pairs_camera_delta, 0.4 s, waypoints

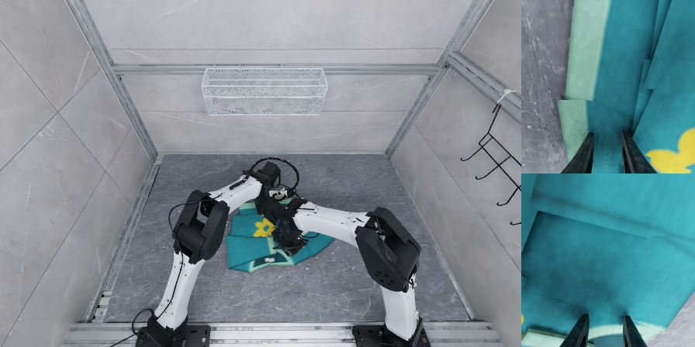R 90 266 798, 1 64 76, 63 59 -51, 30. L 21 138 901, 14 46 87, 27 83 -48, 28. Camera 799, 0 -64 -77

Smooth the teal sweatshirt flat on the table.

R: position x=-1 y=+0 z=+0 rotation rx=+0.0 ry=-0.1 rz=+0.2 grip=+1 | L: position x=-1 y=-1 z=+9 rotation rx=+1.2 ry=-0.4 rz=+0.7 grip=-1
